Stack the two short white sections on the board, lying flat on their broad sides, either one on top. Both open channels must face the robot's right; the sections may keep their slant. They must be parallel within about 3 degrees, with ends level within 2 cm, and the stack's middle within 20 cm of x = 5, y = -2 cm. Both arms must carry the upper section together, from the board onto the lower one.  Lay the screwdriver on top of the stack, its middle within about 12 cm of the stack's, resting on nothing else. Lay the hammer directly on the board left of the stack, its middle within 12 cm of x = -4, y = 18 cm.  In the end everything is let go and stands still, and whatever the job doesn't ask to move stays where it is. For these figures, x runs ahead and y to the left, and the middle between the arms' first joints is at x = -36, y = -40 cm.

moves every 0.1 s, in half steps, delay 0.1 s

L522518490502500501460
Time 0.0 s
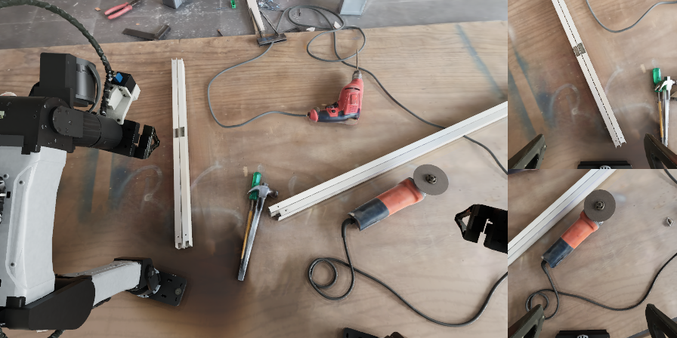C566 R607629278512590542596500472093 L435629324513589543597499474093

L543536483505500503460
L539532482505500503460
L539528484509496502474
L540528488513490503484
L551540481509492504500
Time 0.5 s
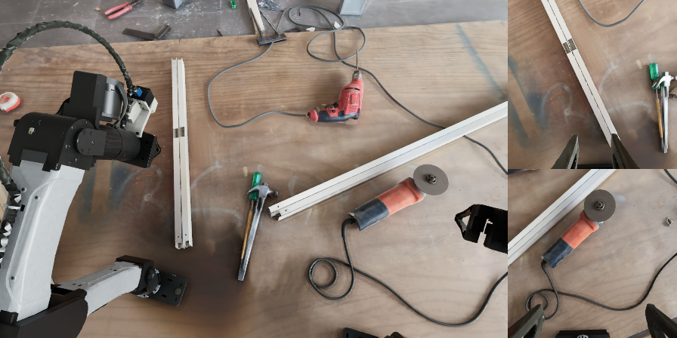C566 R607629278512590542596500472093 L443636320512589543596501471031

L555542482511492503500
L550542487513488503500
L548540487513486503500
L548540487513486503500
L549540489515484502500
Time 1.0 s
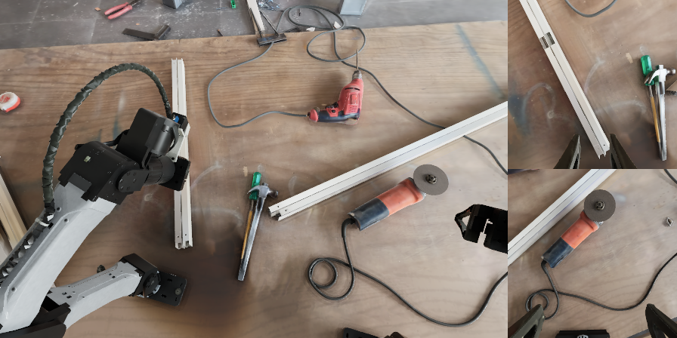C566 R607629278512590542596500472093 L456647314510589545595505468029

L546540488515486500500
L546540488515486500500
L548540487515486500500
L549540489515486502500
L551548489513486503500
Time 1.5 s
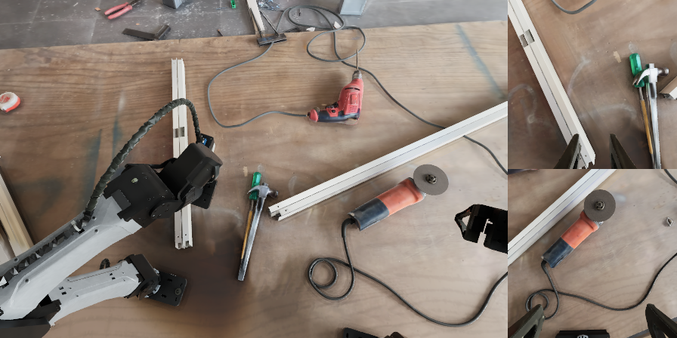C566 R607629278512590542596500472093 L468656309509587549595508469029

L551550489513486503500
L548548487513486503500
L550546487513486503500
L550548487513486503500
L548546487513488503500
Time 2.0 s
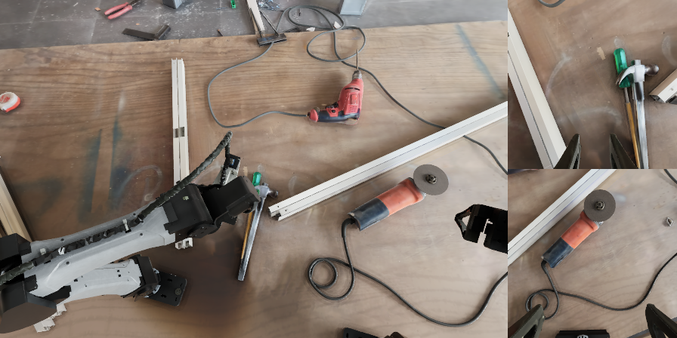C566 R607629278512590542596500472093 L481667304506585553595512470029

L548550485514490505500
L548550487514490505500
L546550488514490505500
L542552493514490505500
L537546499515492502500
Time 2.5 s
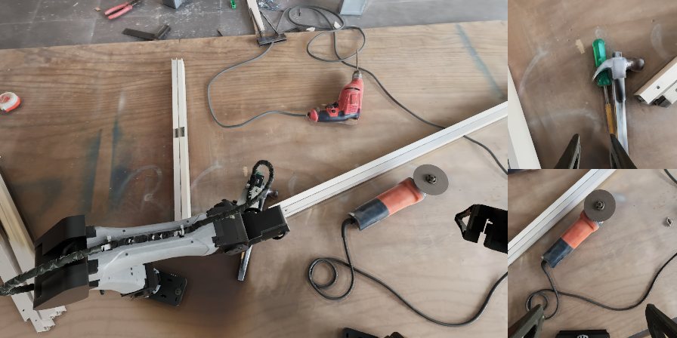C566 R607629278512590542596500472093 L493679299501583556594517472029

L532538504515492500500
L528530505513494501500
L518518506513494501500
L514514507511496501500
L512510507511496501500
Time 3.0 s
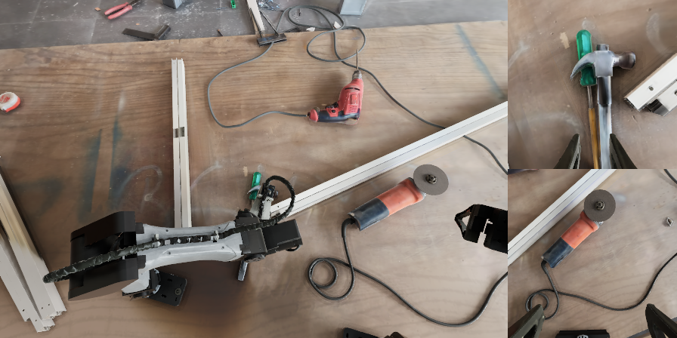C566 R607629278512590542596500472093 L499688298499581559595519475029

L508510508509498502500
L508512506509498504500
L506510507509498504500
L503512505507498504500
L503512505507498504500
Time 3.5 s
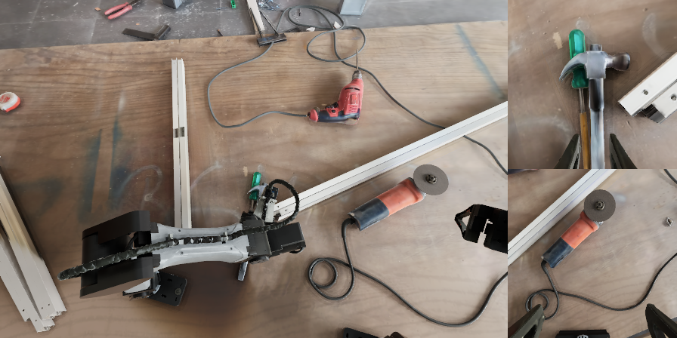C566 R607629278512590542596500472093 L501691298500580560595519476029

L502506506507498504500
L497502505507498504500
L495498503507498504500
L495496503507498504500
L493498504506498507500
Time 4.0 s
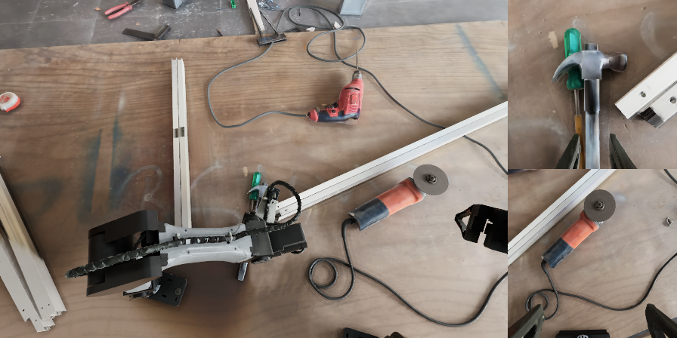C566 R607629278512590542596500472093 L502692299500579561595518476029

L493498504506498507500
L495498503506498507500
L496498501
L496496501
L494498502
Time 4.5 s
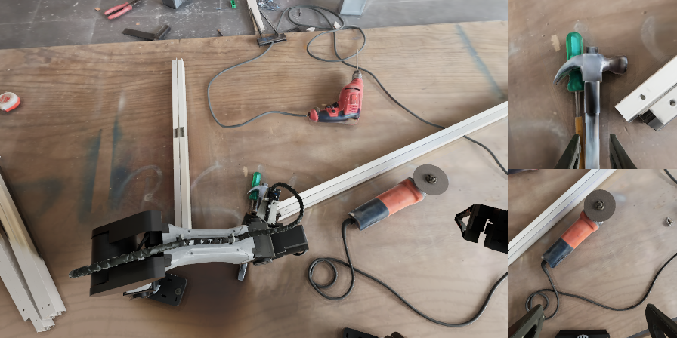C566 R607629278512590542596500472093 L502692299499577563595520477029

L496500501
hold
hold
hold
L499516511499502498500
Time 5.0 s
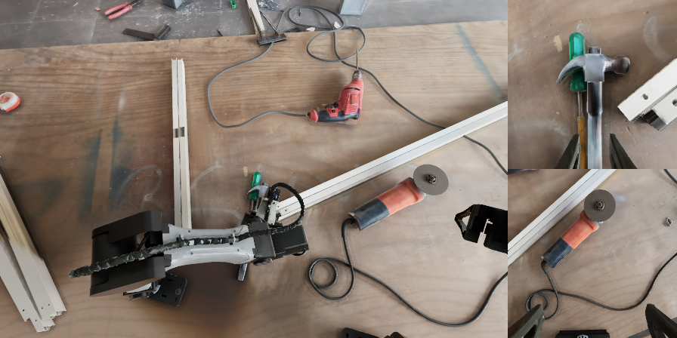C566 R607629278512590542596500472093 L502692299498577564595521478029

L501526520
L500534525
L497532521
L498530515499506498500
L501526512499506496500
L501526512499506498500
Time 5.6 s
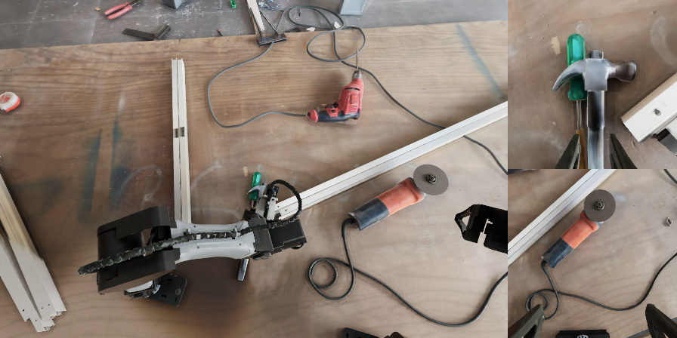C566 R607629278512590542596500472093 L502696303498577564595521478029

L503524512
L501524510
L499526511498504499500
L496524509
L497520505
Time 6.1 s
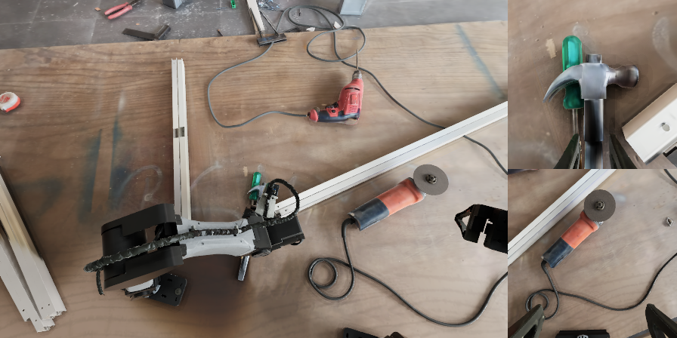C566 R607629278512590542596500472093 L502698305499576565595520478029

L498516501
L498514499
L495514497
L495512497
L499506496
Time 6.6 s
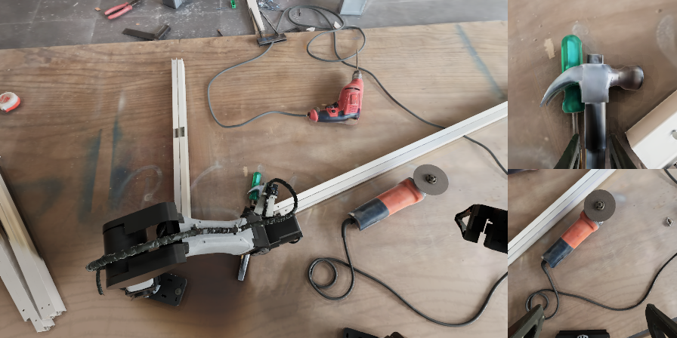C566 R607629278512590542596500472093 L502700306500576565595520477029

L501502498
hold
hold
hold
hold
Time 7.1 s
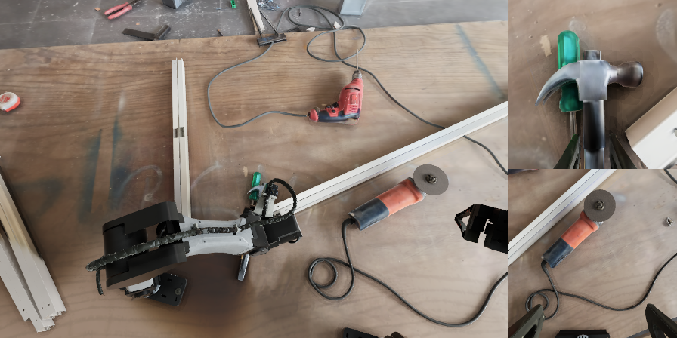C566 R607629278512590542596500472093 L502701306501577564595520476029

hold
R500500500500500500469 L500498500502500499471
R500500500500500500469 L500498500500500500471
R500500500500500500483 L500498500502500499486
L500498500502500499486
L500498500502500499486
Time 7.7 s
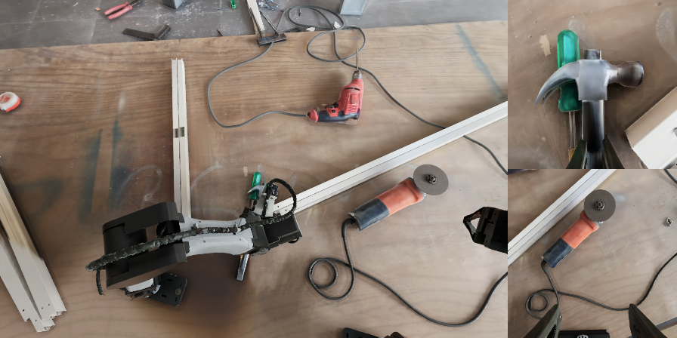C566 R607629278512590542596500472063 L502701306501577564595520475015

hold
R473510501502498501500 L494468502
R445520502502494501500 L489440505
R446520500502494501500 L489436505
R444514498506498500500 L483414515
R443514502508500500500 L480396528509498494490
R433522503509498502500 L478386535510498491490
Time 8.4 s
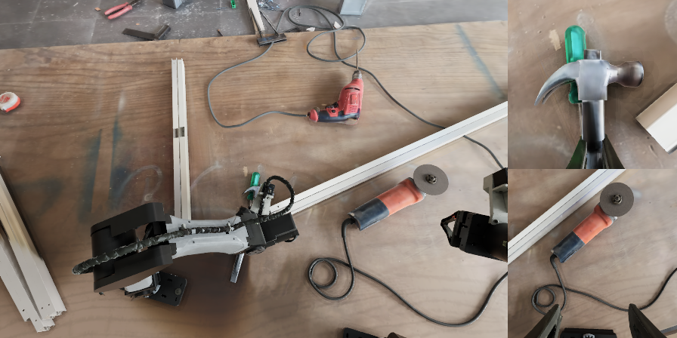C566 R597633277508590542597501478063 L497697304498580560594522474015

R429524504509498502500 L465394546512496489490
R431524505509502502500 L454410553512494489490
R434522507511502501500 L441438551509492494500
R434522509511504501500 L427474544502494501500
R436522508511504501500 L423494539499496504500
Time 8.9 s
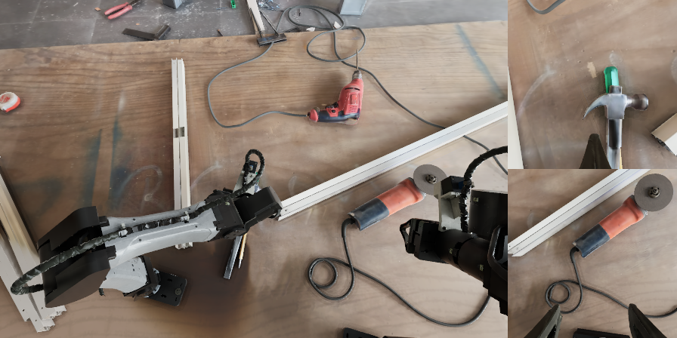C566 R580640277503590544599503486063 L488681313500577564597516481000

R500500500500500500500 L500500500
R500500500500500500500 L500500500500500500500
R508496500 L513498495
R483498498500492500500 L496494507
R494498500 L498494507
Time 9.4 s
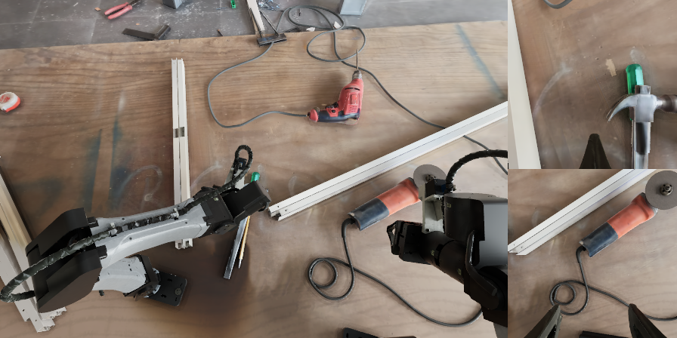C566 R575642277503589545599504487063 L482683315496578563597519482000

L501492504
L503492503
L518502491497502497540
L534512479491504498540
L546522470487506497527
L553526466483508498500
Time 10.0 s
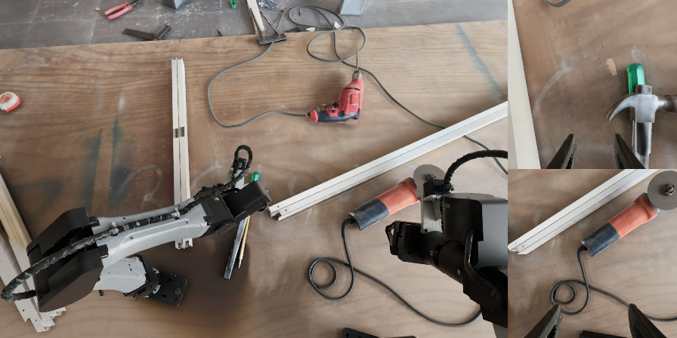C566 R575642277502589545599504488063 L483684314496579562596519482039

L550522469484506496500
L542516472486504495500
L536512478489504497500
L530510480489502497500
L528508482489502499500
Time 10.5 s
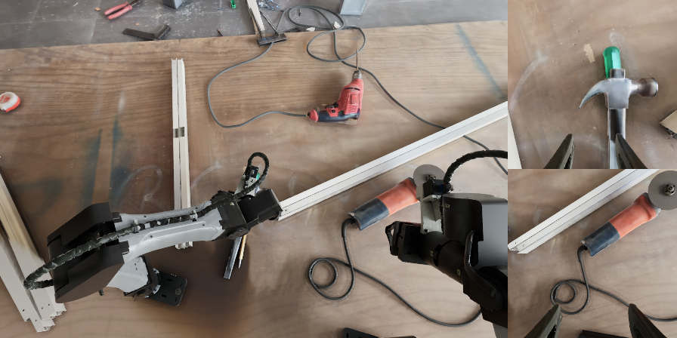C566 R575642277502590544599504488063 L489688310499583556596517477041

L527508483491502498500
L527508483491502498500
L525510483491504498500
L523508486491502498500
L520504489493502498500
